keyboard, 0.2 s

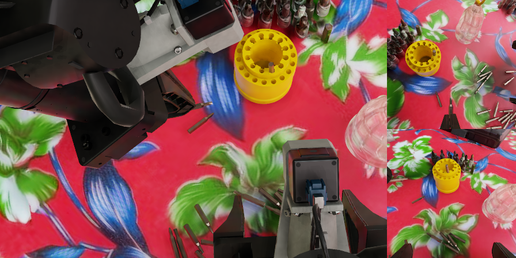R 72 767 213, -4 53 85, 100 0 5, 78. L -13 746 289, 66 74 10, 30 -14 -94, 3. Camera 833, 0 94 34, 100 0 0

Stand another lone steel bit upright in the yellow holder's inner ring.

R> x1 L> d3 r11 w3 k6 q5 j3 x3
